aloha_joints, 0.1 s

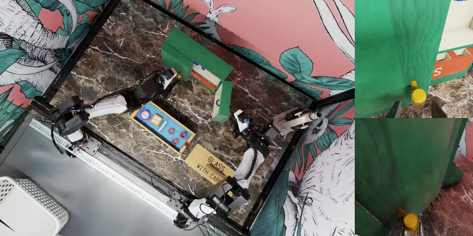R joints -11 116 81 -32 -68 -62, 447 -233 137, 33 87 -37, 93 -37 -4, 17. L joints -31 105 58 25 -11 -3, 460 60 142, 86 -32 -39, -35 -94 -1, 33. Camera 203 -116 1229, 10 7 -99, 53 -85 0
[-0.536, 1.831, 1.006, 0.437, -0.190, -0.052, 0.36, -0.185, 2.017, 1.408, -0.553, -1.180, -1.089, 0.18]

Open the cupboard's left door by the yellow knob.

[-0.539, 1.852, 1.016, 0.458, -0.199, -0.057, 0.37, -0.196, 2.072, 1.512, -0.677, -1.178, -1.200, 0.13]
